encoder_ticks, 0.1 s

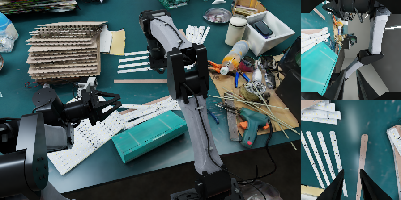R joints 5 144 136 -77 12 108, 506 -180 58, 10 -19 -98, -96 23 -15, 37. L joints -1 95 30 68 83 -94, 290 19 184, 9 -100 -1, 2 -1 100, 28. Camera -108 7 717, 57 -13 -81, -23 -97 -1
2102,3682,3597,1173,2186,3276,37,2032,3132,2392,2825,2997,981,28

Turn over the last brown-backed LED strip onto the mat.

2107,3722,3602,1130,2180,3286,38,2032,3132,2392,2825,2997,981,29
